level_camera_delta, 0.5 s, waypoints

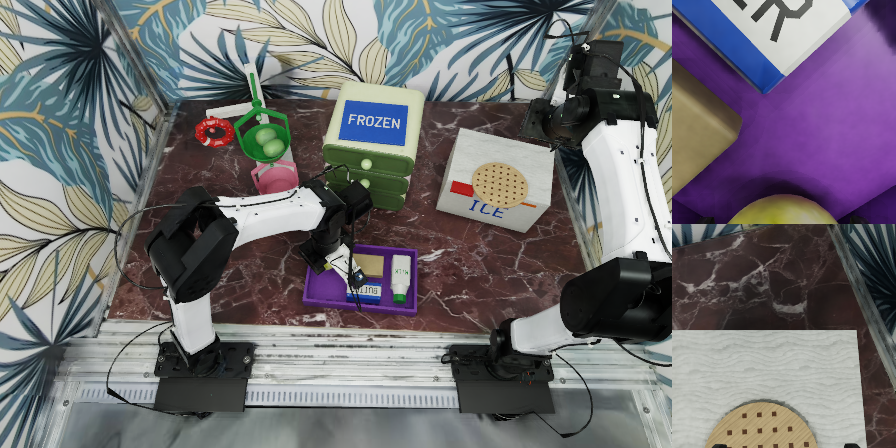R 387 556 510, 19 77 60, 95 1 -32, 50. L -38 802 345, -2 100 -1, -76 -2 -65, 58. Camera 844, -2 88 48, 100 2 0

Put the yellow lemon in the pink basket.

R500500500500500500501 L500438519514471472497
